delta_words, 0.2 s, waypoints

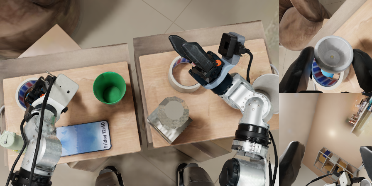R 77 641 257, -71 -46 53, -16 84 52, 75. L -203 813 215, -8 67 74, 72 55 -42, 47. Camera 920, 0 97 24, 100 0 0

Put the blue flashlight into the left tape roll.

R up 1 tipright 1 open 1 L left 16 down 7 away 1 tipaway 1 ccw 2 close 44
